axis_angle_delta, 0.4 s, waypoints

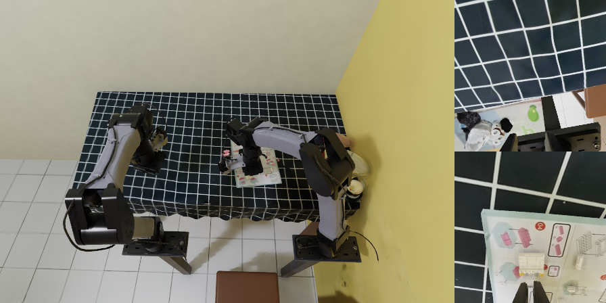R 257 -34 38, -2 -4 -100, 98 21 -3, 6. L 201 292 137, -1 0 -100, -25 -97 0, 26. Camera -174 30 879, 52 2 -85, 3 -100 -1

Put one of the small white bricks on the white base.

right position: 0.3 0.8 -0.5; rotation: 0.87 -0.50 0.01 2.0; gripper: 0.4
left rotation: -0.70 0.69 -0.16 0.1; gripper: 2.6
